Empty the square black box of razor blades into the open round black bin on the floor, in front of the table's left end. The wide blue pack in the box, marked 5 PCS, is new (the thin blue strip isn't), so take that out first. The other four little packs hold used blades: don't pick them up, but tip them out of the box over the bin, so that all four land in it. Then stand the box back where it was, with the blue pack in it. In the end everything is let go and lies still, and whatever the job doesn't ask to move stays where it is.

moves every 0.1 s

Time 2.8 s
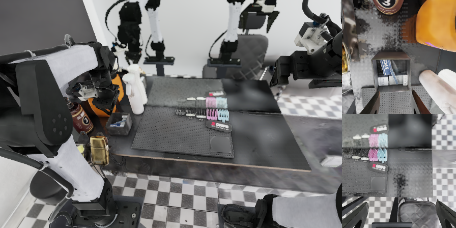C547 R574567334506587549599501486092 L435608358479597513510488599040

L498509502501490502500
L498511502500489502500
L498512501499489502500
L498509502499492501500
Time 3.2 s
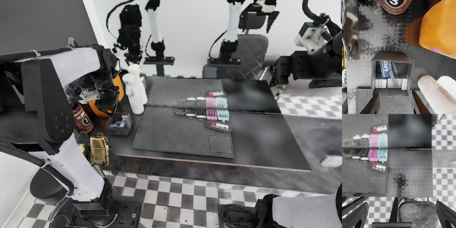C547 R574567334506587549599501486092 L435610358477597511499488599040

L499508502500493501500
L499507502500493502500
L499506501500495502500
L499505501500497502500
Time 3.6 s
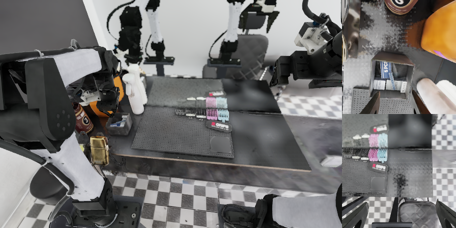C547 R574567334506587549599501486092 L435612358476597510493488599040

L499503501
L499503501
L499502501
L499502501
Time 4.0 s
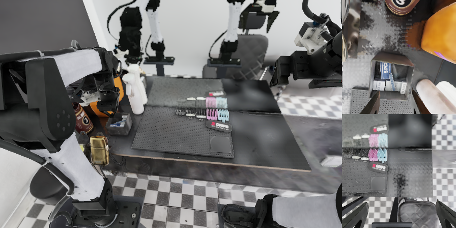C547 R574567334506587549599501486092 L435612359476597510492488599040

L500502501
hold
hold
hold
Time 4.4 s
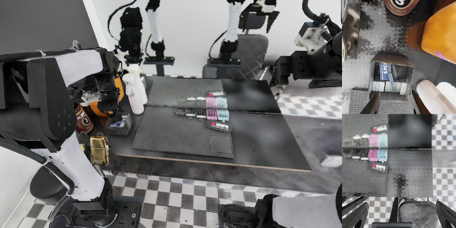C547 R574567334506587549599501486092 L435612359475596510492488599040

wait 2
L498504499498500500500
L495508498497500500500
L493511497495501500500
L492512497495501500500
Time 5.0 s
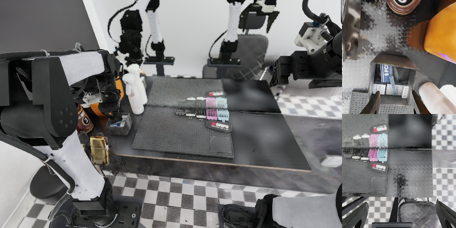C547 R574567334506587549599501486092 L434615358475597507493491599040

L493507497497501500500
L494503498
L496500499
L496499500
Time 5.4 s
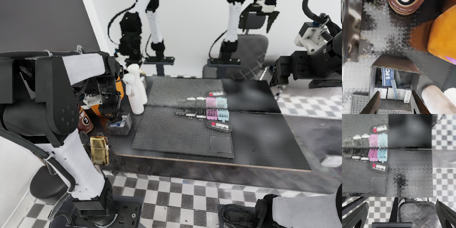C547 R574567334506587549599501486092 L434617358475597505493493599040

L496499499
L496499500
L496503499498500500500
L498507499497500500500
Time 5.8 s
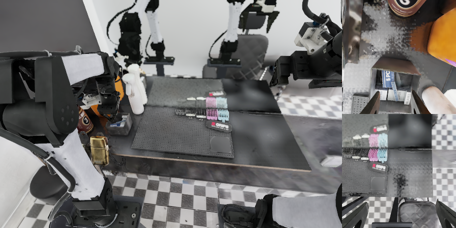C547 R574567334506587549599501486092 L433617358475597504493494600040

L499514498494500500500
L500520497492500500500
L500523497491500500500
L500523496491500500500
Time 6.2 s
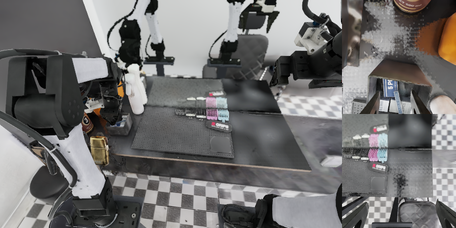C547 R574567334506587549599501486092 L433624357475597496493503600040

L500518497493500500500
L499513498495500500500
L500508499497500500500
L500504499
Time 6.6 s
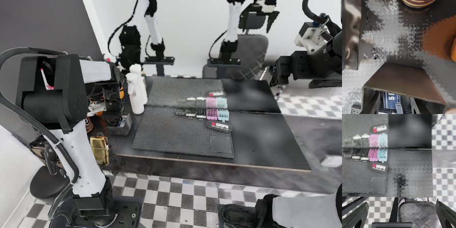C547 R574567334506587549599501486092 L433628356475596491493508599040

hold
hold
L500500500499500500490
L500501500499500500490
L500501501500500500495
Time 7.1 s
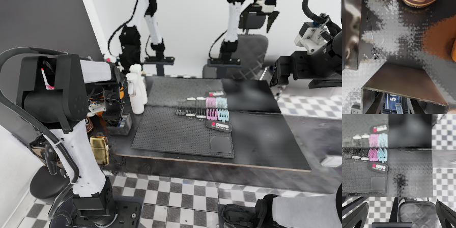C547 R574567334506587549599501486092 L433629356475596490493508599030

hold
hold
hold
L500500501500500500485
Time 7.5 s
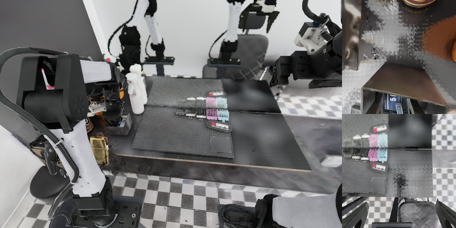C547 R574567334506587549599501486092 L433629356475596490493508599027

L500499501500500500485
L500499501500500500492
L500499501500500500492
L500499502500500500492
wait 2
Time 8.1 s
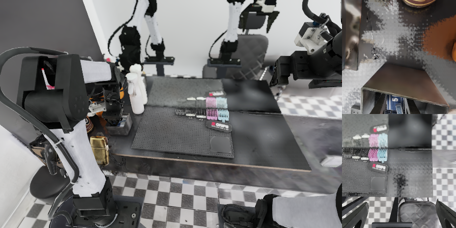C547 R574567334506587549599501486092 L433629356475596490493508599023

L500495502502500500490
L500492503504500500490
L500484504506500500490
L500477505509500500490
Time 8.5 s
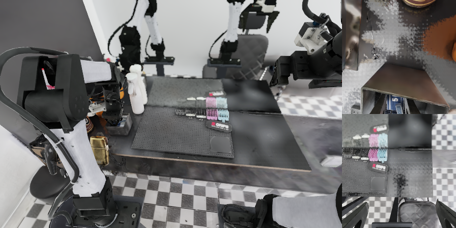C547 R574567334506587549599501486092 L433629356475596490493508599023

L501469507512500500490
L501463507514500500490
L501462506514500500490
L501463505513500500490
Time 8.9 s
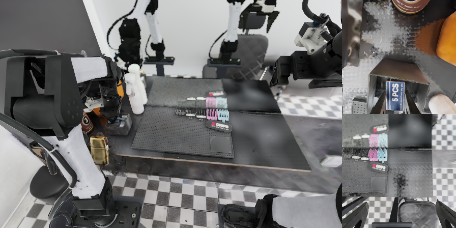C547 R574567334506587549599501486092 L433621357475597499493499600023

L501468503512500500490
L501471503511500500490
L501478502508500500490
L501483501506500500490
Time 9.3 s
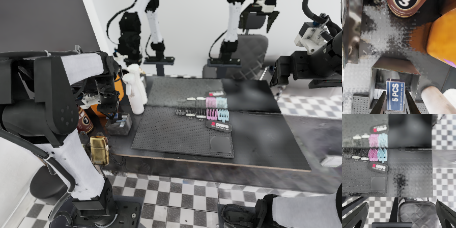C547 R574567334506587549599501486092 L433616358475597505493493600023

L501487501505500500490
L501487501505500500490
L501487500504500500490
L501487500504500500490
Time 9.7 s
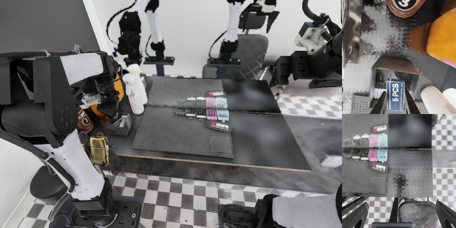C547 R574567334506587549599501486092 L433616358475597506493492599023

L501488501504500500490
L501492501503500500490
L501496501
hold
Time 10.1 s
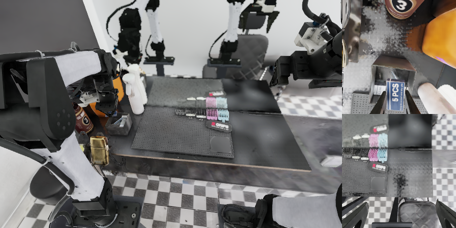C547 R574567334506587549599501486092 L433613358475596509493489599023

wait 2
L504500501500502500490
L509500501500503500490
L521501501500507500490
L532501501500511500490
L539502500499513500490
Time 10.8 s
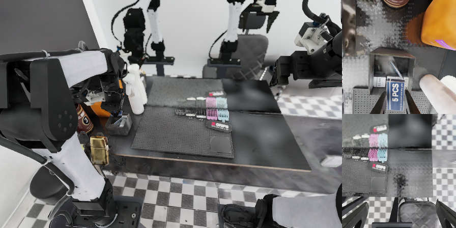C547 R574567334506587549599501486092 L440613359475596511502489599023

L540503499499513500490
L539507498499513500490
L539511498500512500490
L537517496500511500490
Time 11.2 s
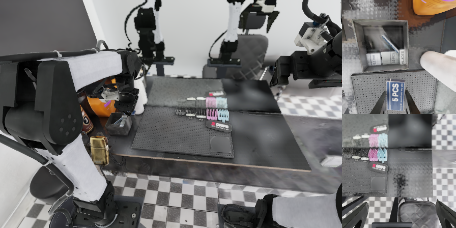C547 R574567334506587549599501486092 L454613360478596517517487598023

L536524493500510500490
L533531488497509500490
L531534486496508501490
L526539484492507502490
